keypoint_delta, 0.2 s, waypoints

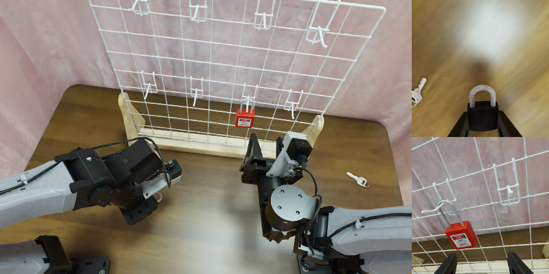R 128 520 310, 0 2 100, 96 29 -1, 58. L -136 648 220, 17 97 16, 55 4 -84, 31. Camera 720, 0 85 52, 100 0 0

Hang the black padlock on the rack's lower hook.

R527509507547503508528522484 L506482498514488551519483529
